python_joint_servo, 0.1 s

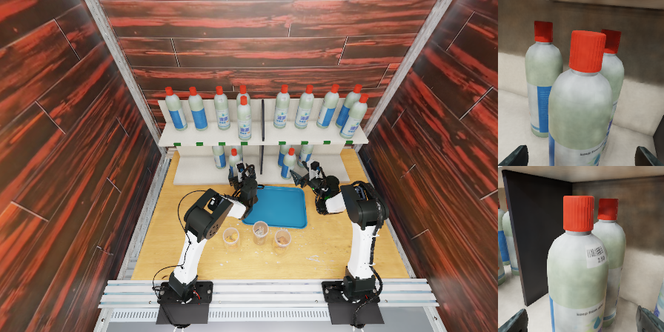R joints 5 124 50 79 -31 1, 498 -169 140, 80 60 7, 60 -80 3, 80. L joints -37 126 63 61 -55 -7, 491 118 144, 95 33 -1, 33 -94 9, 80. Camera -107 63 902, 63 1 -78, 0 -100 -1
right.servo_j([0.096, 2.169, 0.874, 1.377, -0.543, 0.018])
right.gripper.move(0.080)
left.servo_j([-0.641, 2.194, 1.094, 1.072, -0.965, -0.114])
left.gripper.move(0.080)

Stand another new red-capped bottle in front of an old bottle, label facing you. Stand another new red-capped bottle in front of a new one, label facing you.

right.servo_j([0.091, 2.231, 0.884, 1.337, -0.576, 0.009])
right.gripper.move(0.081)
left.servo_j([-0.644, 2.262, 1.110, 1.010, -0.990, -0.115])
left.gripper.move(0.081)
